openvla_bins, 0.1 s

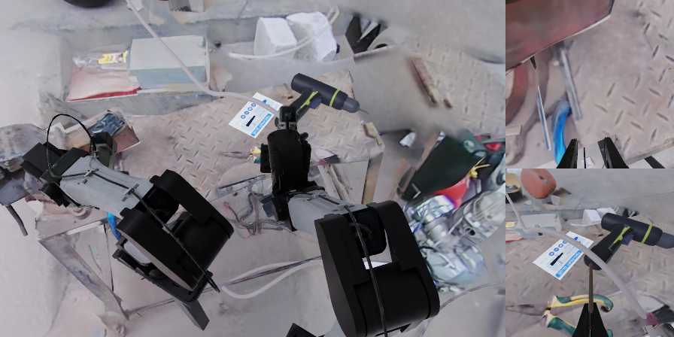R 69 -65 821, 3 -54 84, 100 2 -2, 3. L -292 44 806, 5 3 100, 99 -9 -5, 27. Camera 771, 0 -53 -85

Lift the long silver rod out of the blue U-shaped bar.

128 128 128 128 128 128 0 122 131 125 133 126 126 54
